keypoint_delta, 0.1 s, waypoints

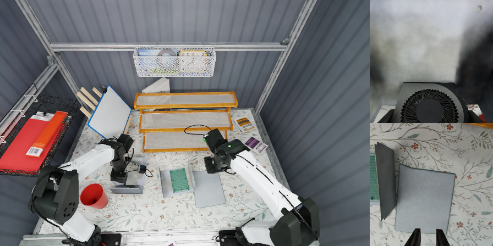R 136 715 338, -5 97 24, 97 -1 23, 17. L -291 826 349, -9 100 -1, -1 -1 -100, 69. Camera 880, 1 77 64, 100 -1 0

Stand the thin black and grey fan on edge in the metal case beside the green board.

R500500501496501498505501499 L509491499502501506501500495
